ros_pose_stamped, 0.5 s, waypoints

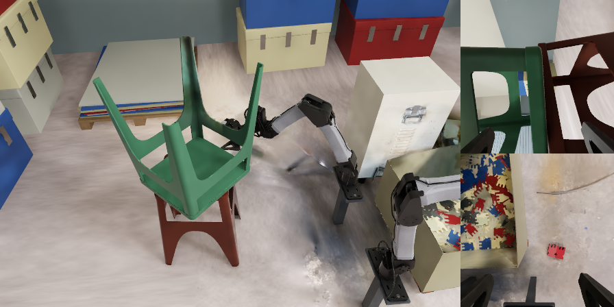R 275 -265 594, 46 1 -89, -2 -100 -2, 92. L -546 363 478, -91 -41 -2, 3 -2 -100, 92. Camera -546 -797 1469, 2 73 -68, 100 -7 -4
right_pose: {position: {x: 0.2745, y: -0.2649, z: 0.5941}, orientation: {x: -0.971, y: 0.011, z: -0.239, w: 0.007}}
right_gripper: {position: 0.0920}
left_pose: {position: {x: -0.5465, y: 0.3626, z: 0.4781}, orientation: {x: -0.397, y: -0.594, z: 0.592, w: 0.373}}
left_gripper: {position: 0.0920}

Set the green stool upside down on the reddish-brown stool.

right_pose: {position: {x: 0.2744, y: -0.2648, z: 0.5943}, orientation: {x: -0.971, y: 0.011, z: -0.239, w: 0.007}}
left_pose: {position: {x: -0.5477, y: 0.3634, z: 0.4753}, orientation: {x: -0.401, y: -0.594, z: 0.590, w: 0.371}}
left_gripper: {position: 0.0919}
